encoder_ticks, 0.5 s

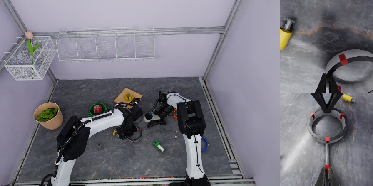R joints 10 131 92 -69 -45 -115, 338 -123 21, -33 67 -67, 90 44 0, 7. L joints -48 123 93 -61 -1 -73, 274 8 23, 0 1 -100, 44 -90 -1, 7. Camera -106 -60 888, 63 -1 -78, -2 -100 -1
2160,3533,3096,1259,1535,742,7,1504,3444,3110,1354,2035,1214,7

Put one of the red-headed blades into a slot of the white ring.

2175,3524,3097,1265,1543,757,0,1504,3444,3110,1354,2035,1214,0
